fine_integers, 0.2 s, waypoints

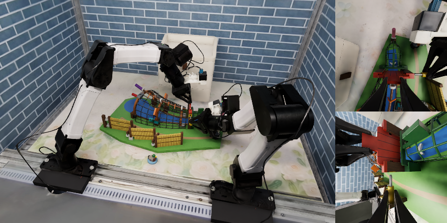R 248 -113 96, 39 82 -43, 8 -49 -87, 11. L 344 -83 141, 8 -49 -87, -99 -15 0, 26. Camera -467 -153 704, 77 15 -62, 20 -98 0
24765,-11297,9556,-20414,1605,-4587,1116,34368,-8287,14058,20862,-17878,5576,2579

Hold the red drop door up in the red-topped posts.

24884,-11244,9552,-20407,1635,-4555,0,34368,-8281,14058,20868,-17896,5557,2358
